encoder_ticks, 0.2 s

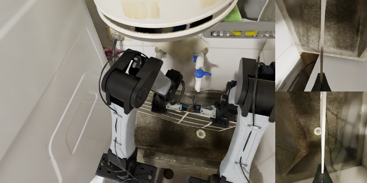R joints -3 125 49 -4 -13 -93, 334 -130 139, 19 22 -96, 98 0 19, 3. L joints -17 112 47 -16 -20 72, 319 121 196, 24 28 -93, -97 -2 -26, 3. Camera -108 -26 969, 51 27 -82, 28 -95 -14
2017,3466,2608,2001,1899,994,3,1860,3323,2584,1871,1826,2866,3

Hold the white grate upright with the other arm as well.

2019,3480,2746,1800,1904,959,0,1881,3348,2699,1706,1868,2835,0
